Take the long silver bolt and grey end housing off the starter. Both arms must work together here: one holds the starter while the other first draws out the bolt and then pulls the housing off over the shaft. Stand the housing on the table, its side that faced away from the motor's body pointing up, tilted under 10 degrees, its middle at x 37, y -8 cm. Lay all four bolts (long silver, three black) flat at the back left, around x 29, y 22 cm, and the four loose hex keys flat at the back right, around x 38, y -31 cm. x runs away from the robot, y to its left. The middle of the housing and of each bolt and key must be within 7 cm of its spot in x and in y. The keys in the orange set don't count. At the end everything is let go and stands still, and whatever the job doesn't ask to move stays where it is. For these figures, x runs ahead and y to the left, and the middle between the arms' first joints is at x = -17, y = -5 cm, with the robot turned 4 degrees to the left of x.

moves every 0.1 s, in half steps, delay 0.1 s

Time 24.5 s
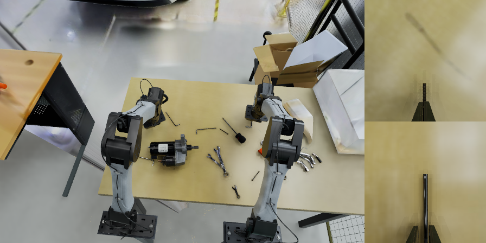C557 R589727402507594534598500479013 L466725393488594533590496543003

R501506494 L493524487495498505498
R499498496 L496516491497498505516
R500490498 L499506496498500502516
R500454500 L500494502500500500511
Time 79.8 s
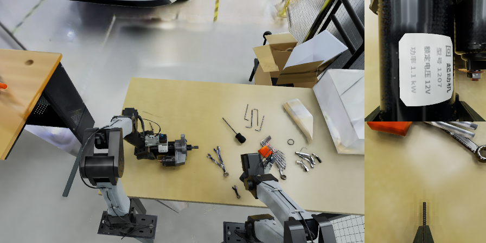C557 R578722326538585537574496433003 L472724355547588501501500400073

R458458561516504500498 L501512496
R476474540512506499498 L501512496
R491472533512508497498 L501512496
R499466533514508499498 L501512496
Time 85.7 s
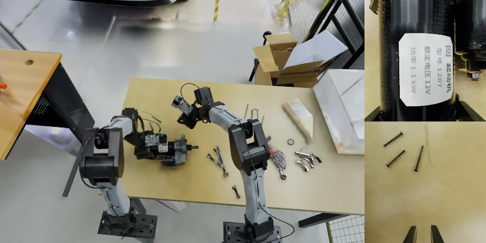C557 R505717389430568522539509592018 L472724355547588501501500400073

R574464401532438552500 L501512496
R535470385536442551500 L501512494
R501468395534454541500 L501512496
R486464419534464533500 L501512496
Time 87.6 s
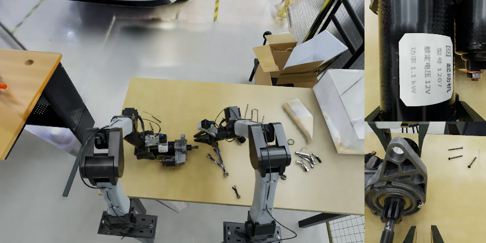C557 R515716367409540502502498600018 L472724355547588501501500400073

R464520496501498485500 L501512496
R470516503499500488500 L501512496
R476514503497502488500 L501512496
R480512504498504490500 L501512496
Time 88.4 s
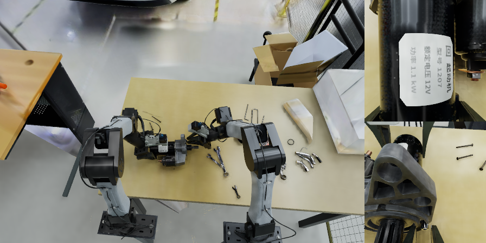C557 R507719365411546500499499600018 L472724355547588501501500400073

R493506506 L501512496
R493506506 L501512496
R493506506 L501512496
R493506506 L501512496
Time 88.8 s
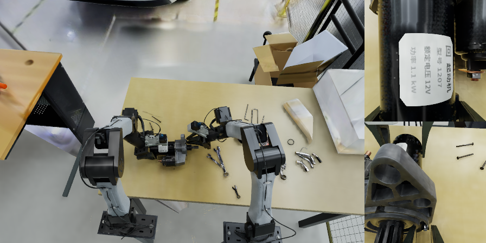C557 R507719366412547500500499600018 L472724355547588501501500400073

R495504503 L501512496
R494502501 L501512496
R494500501 L501512496
L501512496
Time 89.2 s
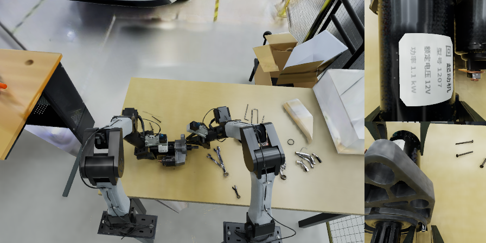C557 R507720366413549501501499600018 L472724355547588501501500400073

L501512496
L501512496
L501512496
L501512496
R498498500500500502482 L501512496
R498498500500500502482 L501512496
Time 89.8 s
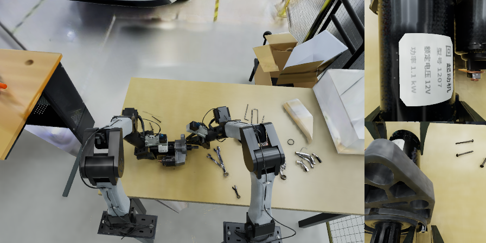C557 R507720366413549501501499600008 L472724355547588501502500400073

R498498498500498502493 L501512494
R498498498500498502493 L501512494
R498498498500498502493 L501512494
R505500505 L483522496
R514502509 L462530496
R526506515 L452536497
R536510523 L440540497
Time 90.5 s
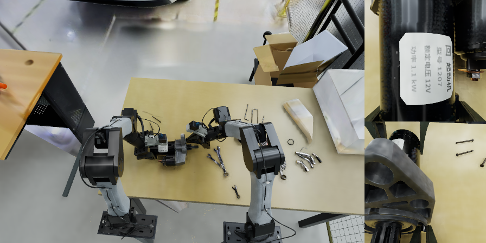C557 R507720366413549500500499600007 L472724355552586501502500400073

R547510518 L442540497498502509490
R559510517 L444540496498502517490
R578504511504506499493 L458534497499502523490
R595498503503508497493 L470528496498502525490
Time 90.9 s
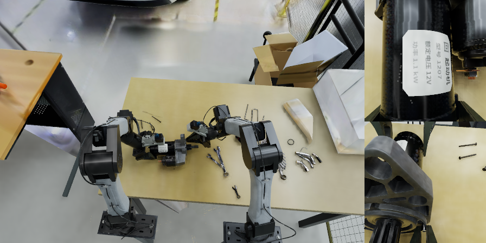C557 R508719367412547497495499600007 L472724355558581501500500400073

R605496501504508499494 L485522495498500525490
R593496493505506497493 L495516495496496526490
R556498495511500493494 L493518495495496524490
R534498496511498493493 L491518496496498519490
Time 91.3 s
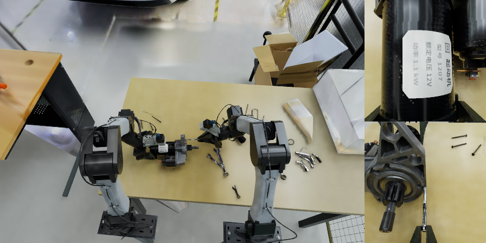C557 R521719366411545499500501600007 L472724355553585501501500400073

R522496499509500494494 L490518494497500515490
R521496501507502494494 L492518494497500513490
R521496501505502495494 L493518495499500513490
R522496499503502493494 L491518496499500513490
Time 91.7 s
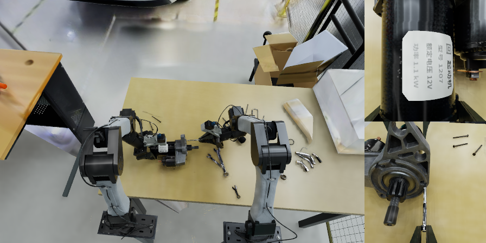C557 R522719366411545499499499600007 L472724355552585501501500400073

R521498501503502495494 L492518494498500511490
R515500503503502495494 L492518494498500511490
R508502500 L492518494498500511490
R503504497 L493518495496500511490
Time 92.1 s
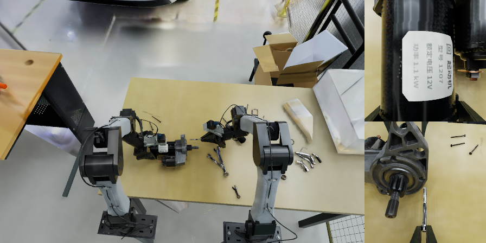C557 R524718367411546501499497600007 L472724355552585501501500400073

R502504498 L492518494496500511490
R500504498 L493518495496500511490
R500502498 L493518495496500511490
L493518495496500511490
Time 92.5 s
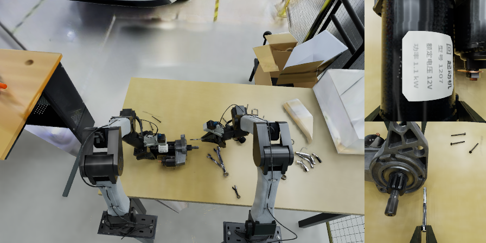C557 R524718367412547501499497600007 L472724355552585501501500400073

L493518495496500511490
R497482503 L491518496496500511490
R491464506498502500494 L491518496496500511490
R454460541502506498494 L493518495496500511490
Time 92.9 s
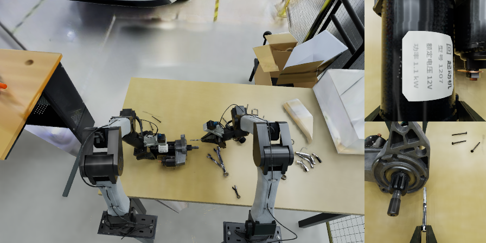C557 R524717366412548500499499600007 L472724355552585501501500400073

R415460577503512497494 L493518495496500511490
R380474595495516497494 L493518495496500511490
R364492595483518496494 L493518495496500511490
R364518598474522496494 L493518495496500511490
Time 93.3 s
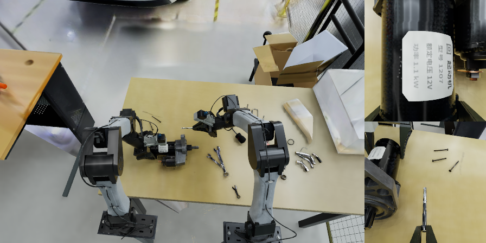C557 R508707381412547509503487599007 L472724355552585501501500400073

R369544601470526493494 L493518495496500511490
R372554603472528492494 L493518495496500511490
R371548607478528493494 L491518496496500511490
R387562591482522494494 L491518496496500511490
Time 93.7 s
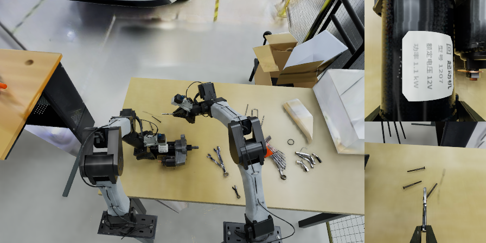C557 R486708399414549514512493599007 L472724355552585501501500400073

R410584572482518494494 L491518496496500511490
R444606543484512493494 L493518495496500511490
R468614524487510495494 L493518495496500511490
R483602506488506494494 L493518495496500511490
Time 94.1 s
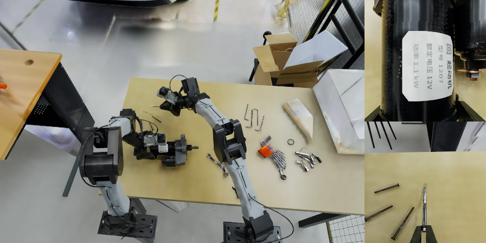C557 R476717409416552517518497598007 L472724355552585501501500400073

R486584501493504497494 L493518495496500511490
R484558500 L493518495496500511490
R485548495 L491518496496500511490
R486550491491500498516 L493518495496500511490
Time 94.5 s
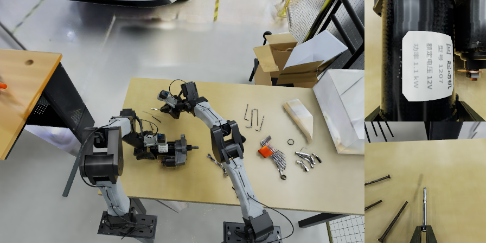C557 R476721410416552519520497598007 L472724355552585501501500400073

R486550491491500498516 L493518495496500511490
R486550491493500497511 L493518495496500511490
R488542491493500497500 L493518495496500511490
R492524494 L491518496496500511490
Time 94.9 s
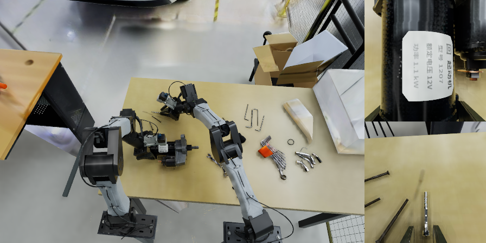C557 R474727409417553517520500598022 L472724355552585501501500400073

R496506499 L493518495496500511490
R500496502 L493518495496500511490
R500490502 L491518496496500511490
R500454502 L493518495496500511490
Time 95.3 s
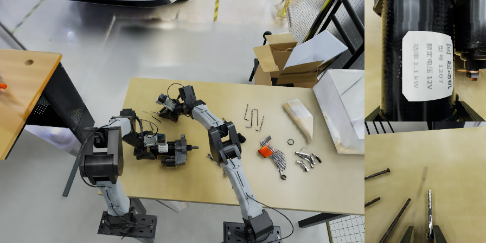C557 R474727408417553517520500598022 L472724355552585501501500400073

R500418502 L493518495496500511490
R506390492500498502500 L493518495496500511490
R513368487503496505500 L493518495496500511490
R530332471504494509510 L491518496496500511490
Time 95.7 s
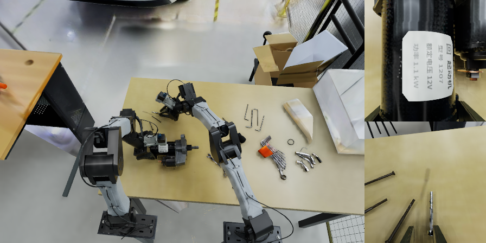C557 R475724406419557513520506598022 L472724355552585501501500400073

R546292459507492513510 L493518495496500511490
R580304437502488518515 L491518496496500511490
R617340426500486518511 L493518495496500511490
R647404417494486518515 L493518495496500511490
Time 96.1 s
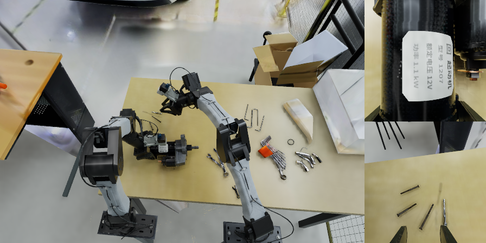C557 R483698398416554509517510598042 L472724355552585501501500400073

R657448413492484518511 L491518496496500511490
R639476397492482520517 L493518495496500511490
R620482387497480523512 L493518495496500511490
R566494374503478524514 L493518495496500511490
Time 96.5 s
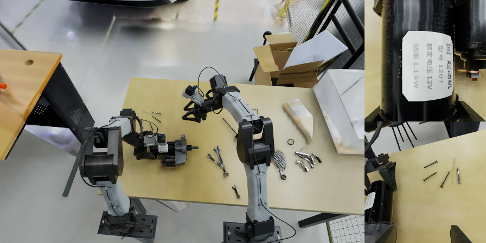C557 R508700383414551498513527595064 L472724355552585501501500400073

R520506372510480524509 L491518496496500511490
R494508393511484520507 L493518495496500511490
R484500411506488517500 L493518495496500511490
R469488444507492515500 L493518495496500511490
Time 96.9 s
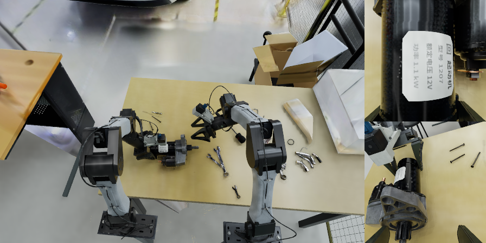C557 R511707367411545491505528596075 L472724355552585501501500400073

R459482462507496511500 L493518495496500511490
R458478470502498510500 L491518496496500511490
R463480472495500507500 L493518495496500511490
R470482474493500506500 L493518495496500511490
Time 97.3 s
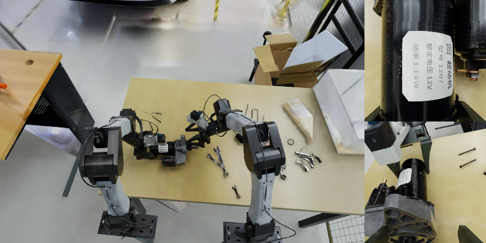C557 R506709365410543493503523597075 L472724355552585501501500400073

R461484472493498506500 L493518495496500511490
R462484470495494505500 L493518495498502511490
R465484465495492505500 L494518493498504509490
R465482463497490505500 L494518493498506509490
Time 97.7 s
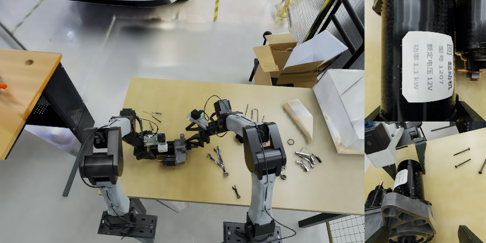C557 R506709367409542495506524597075 L471724355551586501504499400073

R465482463497490505500 L494518493500506508490
R465482463497490505500 L494518493500506508490
R465482463497490505500 L494518493500506508490
R465482463497490505500 L494518493498506509490
R465482463497490505500 L494518493498506509490
R478472468499486504505 L494518493500506508490
R492464473501482506500 L494518493500506508490
R499458480506482507506 L494518493498506509490
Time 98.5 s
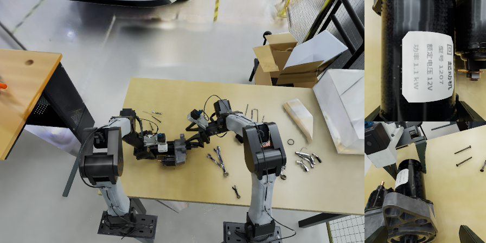C557 R505708363411544490504530595080 L471724355551586501504499400073

R519460502517488511500 L494518493498506509490
R517474502514492509500 L494518493500506508490
R515484505510496510500 L494518493500506508490
R511486504508498508500 L494518493498506509490
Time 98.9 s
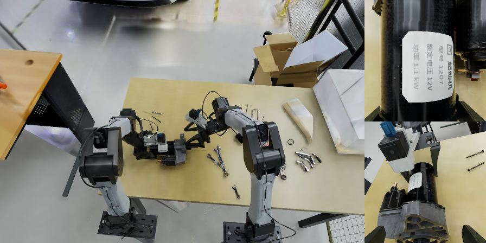C557 R505705363411543487498525597083 L471724355551586501504499400073

R509486502504500507500 L494518493498506509490
R498490500504500507500 L494518493500506508490
R485494497502500508500 L494518493500506508490
R476500493499500506500 L494518493498506509490
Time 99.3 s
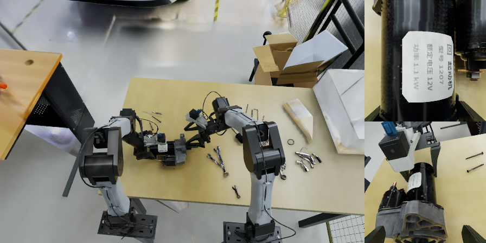C557 R505705364410542489498521598083 L471724355551586501504499400073

R472508484493500504500 L494518493498506509490
R470514474488500503500 L494518493500506508490
R471516472488500503500 L494518493500506508490
R484512473486500501500 L494518493498506509490
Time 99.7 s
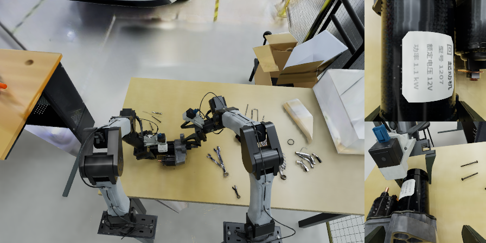C557 R500706365409541490498518598083 L471724355551586501504499400073

R494508475486500501500 L494518493498506509490
R499506480490500500500 L494518493500506508490
R499506480490500500500 L494518493500506508490
R499506480492500500500 L494518493498506509490
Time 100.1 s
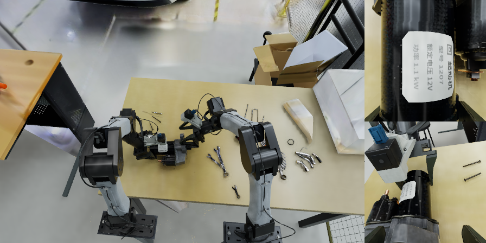C557 R499706365409541490498520598083 L471724355551586501504499400073

R499506480492500500500 L494518493500506508490
R498502484 L494518493500506508490
R498494490 L494518493498506509490
R499490494 L494518493498506509490
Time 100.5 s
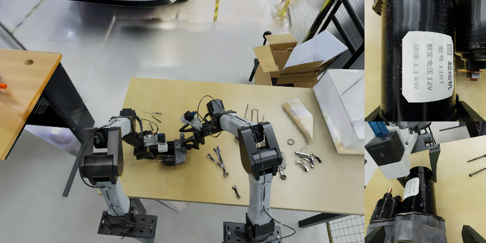C557 R499708362410541488499525597083 L471724355551586501504499400073

R500490498 L494518493500506508490
R498488500 L494518493500506508490
R498488502 L494518493498506509490
R500488500 L494518493498506509490
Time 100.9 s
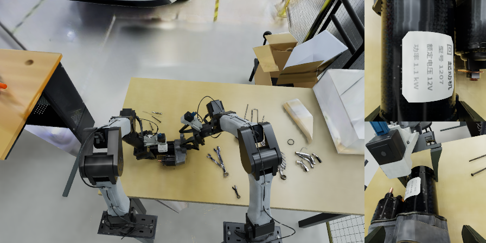C557 R499708362410541488498525597083 L471724355551586501504499400073

R500490500 L494518493500506508490
R500492500 L494518493500506508490
L494518493498506509490
L494518493498506509490
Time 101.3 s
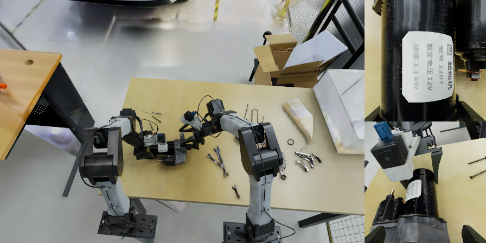C557 R499707362409541488498524597083 L471724355551586501504499400073

L494518493500506508490
R500502500500500500460 L494518493500506508490
R500502500500500500460 L494518493498506509490
R500502500500500500460 L494518493498506509490
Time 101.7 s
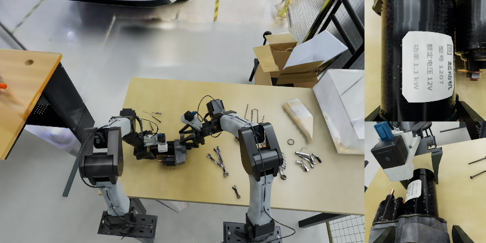C557 R499707362409541489498524597050 L471724355551586501504500400073

R500500500498498500460 L494518493500506508490
R500500500498498500460 L494518493500506508490
R500500500500500502460 L494518493498506509490
R508500506 L474526494498506509490
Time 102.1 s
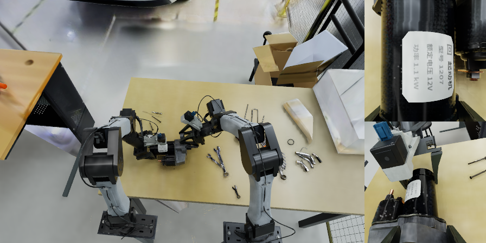C557 R499707362409541489498524597050 L471724355551586501504500400073

R517502511 L454534494498506509490
R527500519 L439542493500506508490
R534500525 L427548494498506511490
R547500526 L427548494498506517490
R562498529 L429546494498504525490
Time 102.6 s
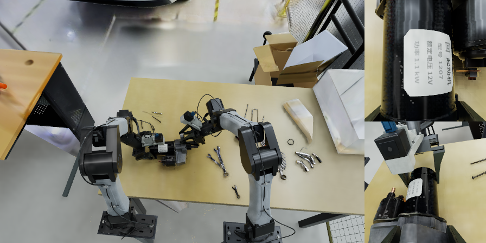C557 R500706362410542485494522597048 L471724355560580501502500400073

R585496524499506504460 L433544495499502531490
R584486520508504506460 L441542495495500532490
R579484515514498507460 L460534495495500532490
R582484516518498508490 L480526494495500532490
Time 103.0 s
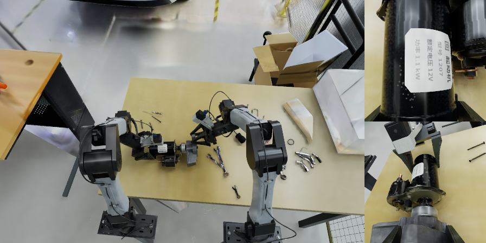C557 R516705360410542484498532595048 L471724355560580501501501400073

R581488525520498508490 L490520494495498532490
R578494529520498506490 L499516494495498532490
R551500527518498506490 L499516494498500525490
R526504525517498504490 L498516492498502517490
